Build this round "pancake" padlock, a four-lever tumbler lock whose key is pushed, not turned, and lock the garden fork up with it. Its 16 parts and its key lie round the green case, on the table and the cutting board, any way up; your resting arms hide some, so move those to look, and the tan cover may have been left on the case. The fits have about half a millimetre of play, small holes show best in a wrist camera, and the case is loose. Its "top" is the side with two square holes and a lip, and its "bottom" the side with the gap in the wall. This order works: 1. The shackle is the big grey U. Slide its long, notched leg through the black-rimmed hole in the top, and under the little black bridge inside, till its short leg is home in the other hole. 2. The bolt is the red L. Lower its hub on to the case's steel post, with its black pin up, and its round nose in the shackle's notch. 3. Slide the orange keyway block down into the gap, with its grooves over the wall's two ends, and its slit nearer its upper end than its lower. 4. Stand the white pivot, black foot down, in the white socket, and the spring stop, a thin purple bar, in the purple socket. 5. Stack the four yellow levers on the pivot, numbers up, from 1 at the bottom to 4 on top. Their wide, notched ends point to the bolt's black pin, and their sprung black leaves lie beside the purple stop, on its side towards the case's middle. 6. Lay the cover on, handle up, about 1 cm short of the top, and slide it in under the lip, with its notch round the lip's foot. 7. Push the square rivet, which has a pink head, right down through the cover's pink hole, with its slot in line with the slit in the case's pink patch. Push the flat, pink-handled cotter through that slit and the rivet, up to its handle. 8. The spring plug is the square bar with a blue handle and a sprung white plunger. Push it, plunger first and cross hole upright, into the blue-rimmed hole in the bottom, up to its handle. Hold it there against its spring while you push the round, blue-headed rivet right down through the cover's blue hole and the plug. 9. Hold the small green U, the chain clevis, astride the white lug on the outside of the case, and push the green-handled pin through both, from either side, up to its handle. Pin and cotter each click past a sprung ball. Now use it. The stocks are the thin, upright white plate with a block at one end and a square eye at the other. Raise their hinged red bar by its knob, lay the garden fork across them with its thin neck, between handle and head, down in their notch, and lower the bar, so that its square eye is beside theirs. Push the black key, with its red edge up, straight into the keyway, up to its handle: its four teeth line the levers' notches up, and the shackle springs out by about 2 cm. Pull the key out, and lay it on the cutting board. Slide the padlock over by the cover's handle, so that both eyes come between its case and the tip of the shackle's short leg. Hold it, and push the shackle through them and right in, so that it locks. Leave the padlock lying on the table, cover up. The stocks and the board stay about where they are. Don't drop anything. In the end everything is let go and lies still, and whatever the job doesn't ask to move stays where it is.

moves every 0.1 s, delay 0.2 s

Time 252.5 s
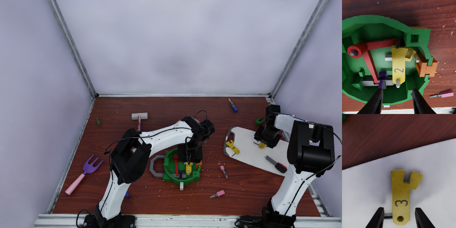C550 R615713380519597515576495436040 L518699346501600498600499492043

R503504501
R503504500
R503504500
R503503499
R502502500
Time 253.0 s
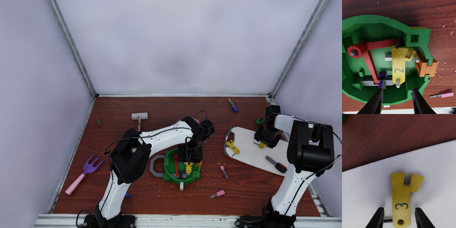C550 R615713380519597515576495435040 L518699346501600498600499492043

hold
hold
hold
hold
hold
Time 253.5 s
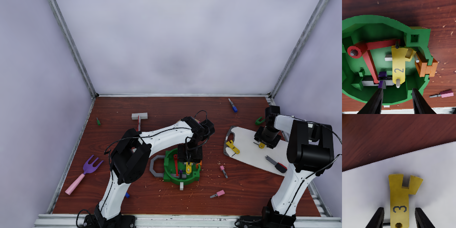C550 R616714380520597515577494436040 L518699346501600498600499492043

R500500500500500501461
R500500500500500501461
R500500500500500501478
R499500500500500501478
R499500500500500501478
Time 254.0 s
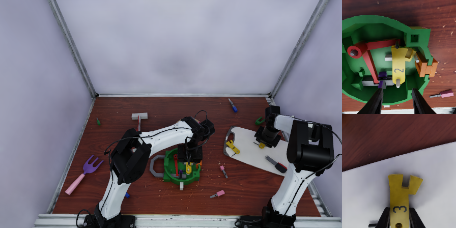C550 R616714380520597515577494436023 L518699346501600498600499492043

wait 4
R498488500 L501500498502502500500
R497477500 L502500496504503500500
R486469503501498500490 L502500494507505500500
R474462507503496499490 L501500491510507501500
R470461509505496499490 L500496491511507500500
R461463510506495499490 L501490494515507498500
R460467509506495499490 L502488495517508497500
R457471507505495499490 L502488495518508497500
